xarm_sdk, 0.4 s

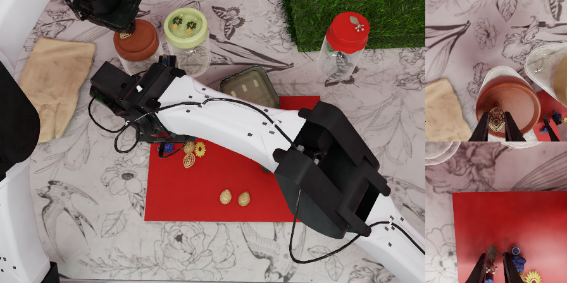R 319 121 27, 34 -1 -94, 0 -100 1, 21. L 472 203 134, 20 -11 -97, -43 -90 1, 19. Camera -1 4 720, 39 6 -92, 2 -100 -6
right.set_servo_cartesian([319.4, 120.7, 26.9, 179.5, -19.8, 0.0])
right.set_gripper_position(188)
left.set_servo_cartesian([472.0, 202.6, 134.2, 179.5, -13.2, -25.6])
left.set_gripper_position(167)

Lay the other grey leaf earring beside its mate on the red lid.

right.set_servo_cartesian([319.9, 124.8, 15.5, 179.4, -19.0, 0.5])
right.set_gripper_position(187)
left.set_servo_cartesian([475.0, 202.4, 130.2, 179.5, -13.3, -25.6])
left.set_gripper_position(161)
